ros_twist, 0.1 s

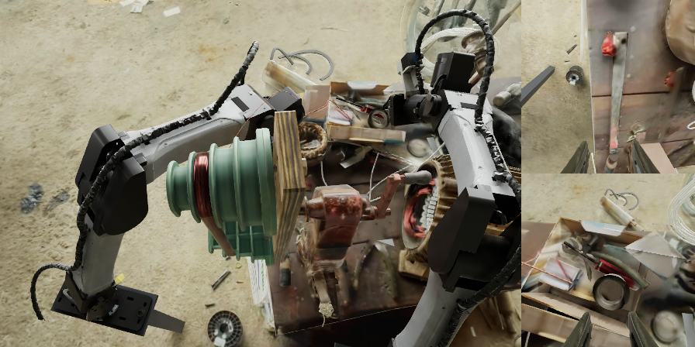R 562 -232 148, 59 29 -75, 41 -91 -3, 36. L 333 24 96, -1 -14 -99, 41 -91 12, 42. Camera -10 -48 790, 45 11 -89, 24 -97 0

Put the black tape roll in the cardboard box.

right_twist: {linear: {x: -0.005, y: -0.015, z: 0.015}, angular: {x: 0.00, y: 0.00, z: 0.00}}
right_gripper: {position: 0.036}
left_twist: {linear: {x: 0.000, y: 0.000, z: 0.000}, angular: {x: 0.00, y: 0.00, z: 0.00}}
left_gripper: {position: 0.042}
